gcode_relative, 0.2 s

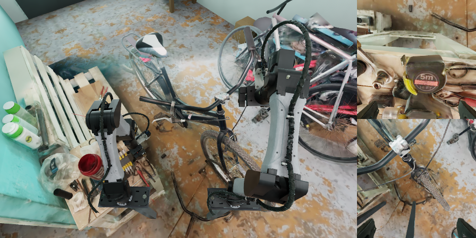R 283 -271 564, 47 0 -89, 0 -100 0, 93. L 288 257 98, 12 1 -99, -73 -68 -9, 93. Camera -139 -25 1111, 53 3 -85, 2 -100 -3

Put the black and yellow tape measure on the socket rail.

T2 G91 G1 X-0.5 Y-0.3 Z-0.1 A0.0 B0.2 C0.0 S93.2
